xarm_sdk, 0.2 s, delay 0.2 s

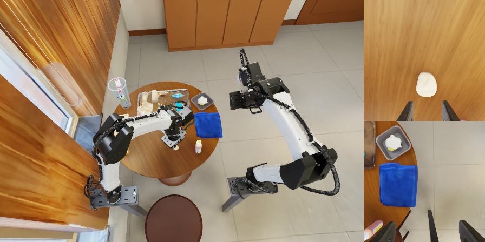R 284 -262 249, 47 0 -88, 0 -100 0, 69. L 215 27 44, 0 0 -100, 67 -74 0, 31. Camera -193 2 900, 53 -2 -85, -7 -100 -3
right.set_servo_cartesian([283.9, -262.4, 248.8, -179.7, -28.1, -0.3])
right.set_gripper_position(627)
left.set_servo_cartesian([215.4, 26.7, 44.3, 179.8, 0.0, 42.4])
left.set_gripper_position(276)

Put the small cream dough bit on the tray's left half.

right.set_servo_cartesian([283.8, -262.4, 249.1, -179.7, -28.1, -0.3])
right.set_gripper_position(628)
left.set_servo_cartesian([214.5, 27.4, 29.5, 179.9, 0.0, 41.3])
left.set_gripper_position(360)
